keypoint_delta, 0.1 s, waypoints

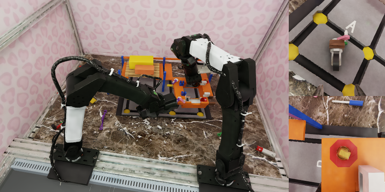R 244 578 615, 40 90 16, 4 16 -99, 31. L 10 673 547, -13 71 69, 84 -29 45, 41. Camera 746, 0 74 67, 100 0 0

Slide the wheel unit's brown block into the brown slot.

R500500499500505471498495532 L500502500482495503489488507
